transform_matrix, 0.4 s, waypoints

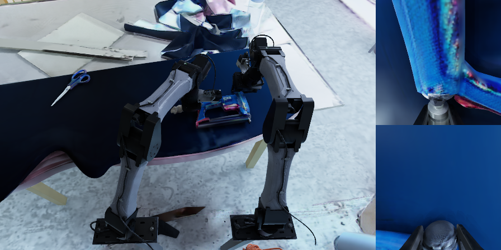R 495 -195 127, 27 22 -94, 10 -97 -20, 43. L 430 1 112, 25 -2 -97, -97 -9 -25, 23. Camera -118 22 831, 54 -1 -84, -2 -100 0
right matrix: 0.957 0.105 0.270 0.495 0.044 -0.974 0.222 -0.195 0.286 -0.201 -0.937 0.127; gripper: 0.043
left matrix: 0.079 -0.965 0.248 0.430 -0.996 -0.087 -0.024 0.001 0.044 -0.245 -0.968 0.112; gripper: 0.023

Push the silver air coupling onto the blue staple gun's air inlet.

right matrix: 0.965 0.116 0.237 0.490 0.041 -0.954 0.298 -0.169 0.260 -0.277 -0.925 0.125; gripper: 0.028
left matrix: 0.014 -0.923 0.384 0.432 -0.987 -0.075 -0.144 -0.033 0.162 -0.377 -0.912 0.120; gripper: 0.007
